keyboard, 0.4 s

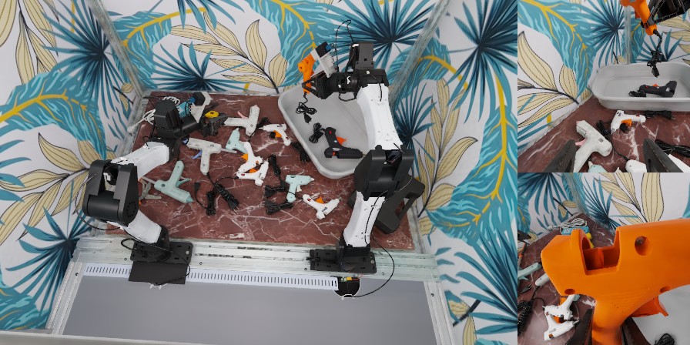R 156 629 672, -72 50 49, 64 19 75, 24. L -131 694 612, 82 11 57, 56 10 -82, 57. Camera 951, 0 88 48, 100 0 0

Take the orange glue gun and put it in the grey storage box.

R> d56 f53 w46 e6 l17 x24 L> a32 f42 s26 k30 q15 j7
